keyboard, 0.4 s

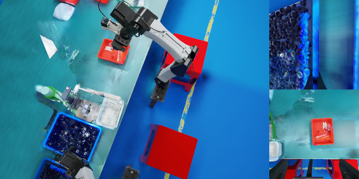R -76 796 460, -43 89 16, 35 0 94, 92. L -344 1083 -159, -52 83 -22, 32 43 85, 8. Camera 1251, 0 97 26, 100 0 0

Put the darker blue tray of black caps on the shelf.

L> r38 s1 l1 x8
